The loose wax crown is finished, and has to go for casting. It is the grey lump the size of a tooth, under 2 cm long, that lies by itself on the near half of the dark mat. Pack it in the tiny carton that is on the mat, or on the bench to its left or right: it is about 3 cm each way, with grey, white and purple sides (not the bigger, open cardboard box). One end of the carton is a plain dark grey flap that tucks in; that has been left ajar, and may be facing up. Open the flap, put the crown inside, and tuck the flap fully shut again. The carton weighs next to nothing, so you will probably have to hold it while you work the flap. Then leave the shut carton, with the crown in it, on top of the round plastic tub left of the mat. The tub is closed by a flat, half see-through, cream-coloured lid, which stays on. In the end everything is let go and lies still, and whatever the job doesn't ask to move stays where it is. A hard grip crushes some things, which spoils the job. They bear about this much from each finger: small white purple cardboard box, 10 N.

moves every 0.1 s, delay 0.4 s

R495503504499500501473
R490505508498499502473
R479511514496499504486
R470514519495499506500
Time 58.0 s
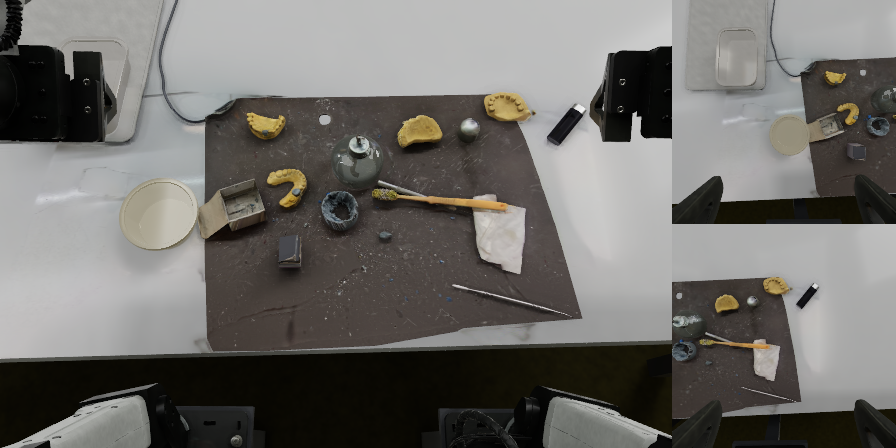C568 R572601321502589545600500497094 L439598321500588548600501500094

R472512518496501506500
R472512518496503505500
R470512517496503505500
R467512517496503505500
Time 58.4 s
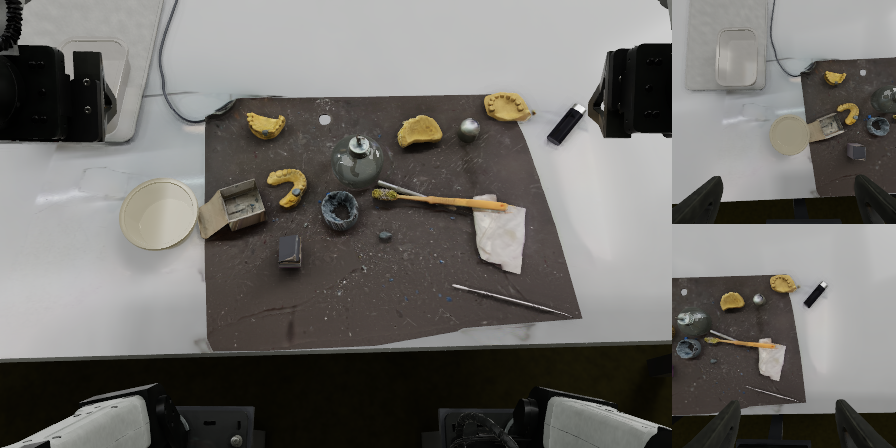C568 R568604323498591541600502500068 L439598321500588548600501500094

R466513516496503504500
R465514515496504504500
R466513513496504503500
R465515511495504503500
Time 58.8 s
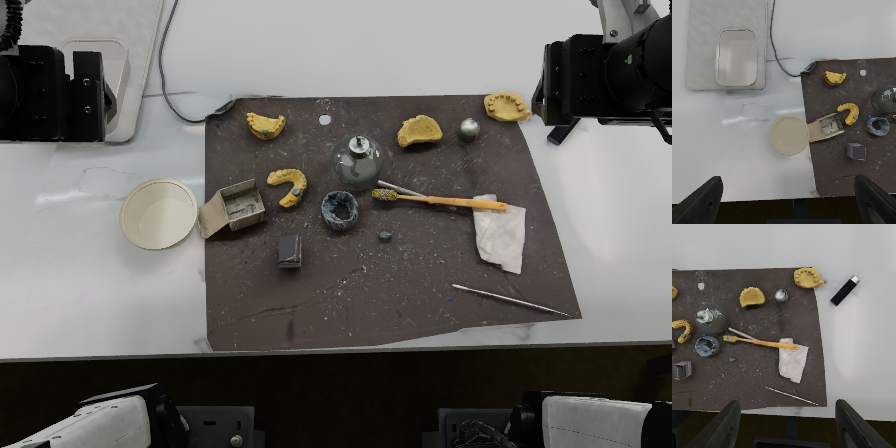C568 R557610327492594534600508502068 L439598321500588548600501500094

R465517508495504502500
R465516507496504502500
R465518504496504501500
R465521502495504500500
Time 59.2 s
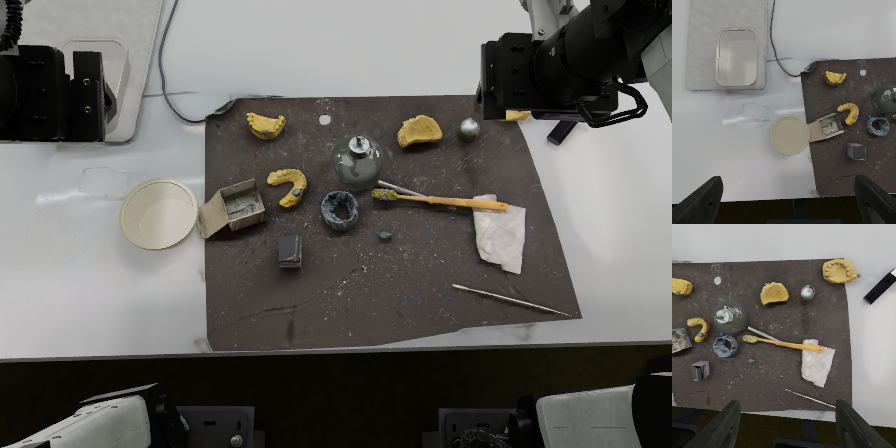C568 R545616331488595527599511503068 L439598321500588548600501500094

R466523500494504500500
R466524497494504499500
R467525495494504499500
R468524494495504498500
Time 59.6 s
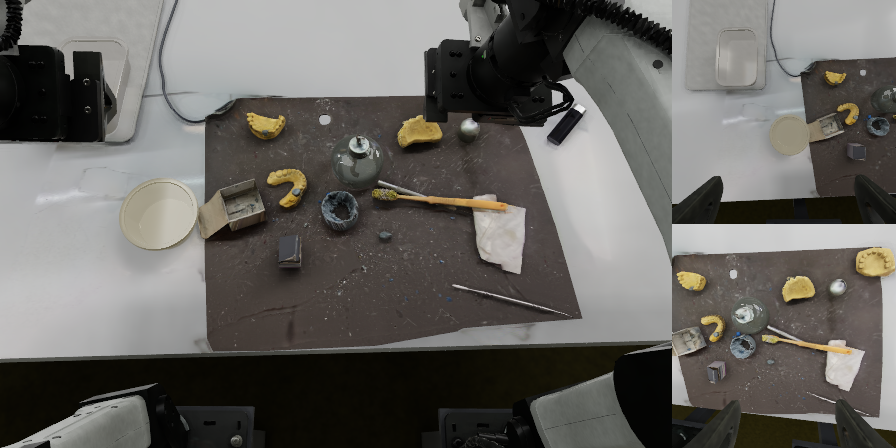C568 R532621332486597522599513503068 L439598321500588548600501500094

R468525492495504498500
R468526490495504498500
R470526489495504497500
R471527488495504497500
